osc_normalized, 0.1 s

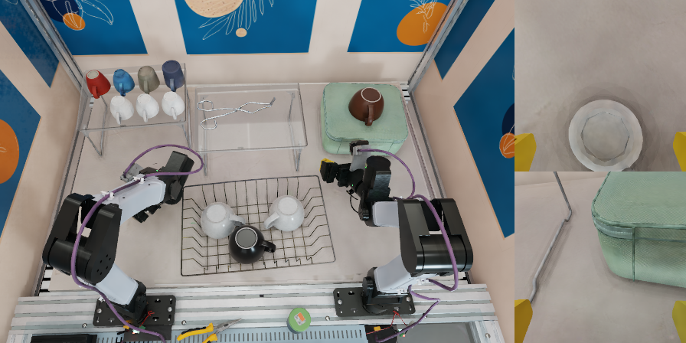R 381 -265 82, 87 25 -42, 19 -97 -17, 93. L 300 302 60, 34 58 -74, 84 -54 -4, 92. Camera -144 2 964, 49 -2 -87, -4 -100 0

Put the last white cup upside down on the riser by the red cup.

[0.000, 0.000, 0.000, 0.000, 0.000, 0.000, -1.00, -0.013, 0.001, -0.036, -0.003, 0.044, -0.020, -0.99]
